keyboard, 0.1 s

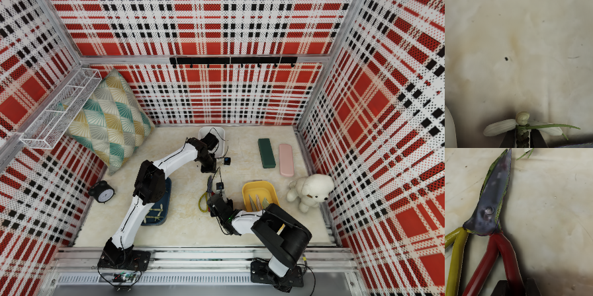R -25 878 351, -21 69 69, 98 10 20, 13. L -48 867 513, 31 95 4, -5 6 -100, 10. Camera 892, 0 79 61, 100 0 0

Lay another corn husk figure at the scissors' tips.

R> x13 L> a1 f3 s2 k1 x2
